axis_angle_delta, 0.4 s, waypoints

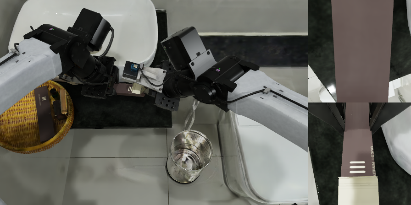R 327 5 180, 34 56 -75, 94 -21 27, 14. L 357 100 141, 20 -31 -93, 94 -21 27, 27. Camera 0 -2 701, 49 -1 -87, 0 -100 1

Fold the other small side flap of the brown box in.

right position: 0.1 0.5 -0.4; rotation: -0.58 0.63 -0.52 0.3; gripper: 1.3
left position: 0.0 -0.1 -0.1; rotation: -0.56 -0.19 -0.81 0.3; gripper: 2.5
